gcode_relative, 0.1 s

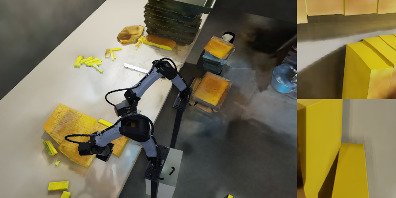R 231 68 20, -4 6 -100, -10 -99 -6, 10. L 269 309 34, 2 -32 -95, -4 -95 32, 0. Camera -130 682 1187, 24 -56 -79, -92 -39 0

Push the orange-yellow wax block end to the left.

T1 G91 G1 X1.4 Y14.4 Z-0.3 A0.0 B0.0 C0.0 S10.4
T2 G91 G1 X1.7 Y15.3 Z-0.5
